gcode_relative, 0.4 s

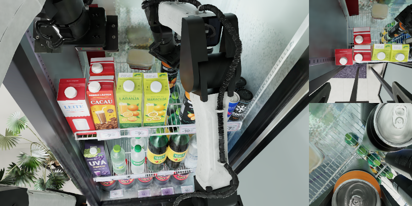R 478 -132 140, 23 -29 -93, -76 -65 2, 66. L 274 101 370, 50 -1 -87, -2 -100 1, 94. Camera -97 17 654, 61 -11 -79, -10 -99 6

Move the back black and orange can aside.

T1 G91 G1 X-1.4 Y-0.1 Z-0.1 A-0.2 B0.1 C0.2 S45.7
